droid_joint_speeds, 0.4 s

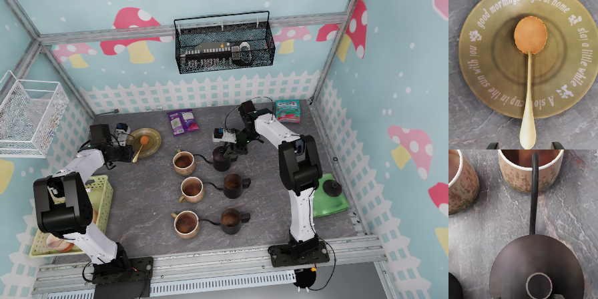R joints 16 119 95 -54 -39 -70, 392 -84 110, -2 64 -77, 100 1 -2, 36. L joints 6 101 66 -21 11 17, 440 321 93, 56 -12 -82, -24 -97 -1, 35. Camera -137 -48 933, 55 -3 -84, -8 -100 -2

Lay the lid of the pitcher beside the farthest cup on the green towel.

[0.04, 0.02, -0.04, 0.10, 0.01, 0.06, 0.62, 0.00, 0.00, 0.00, 0.00, 0.00, 0.00, 0.62]
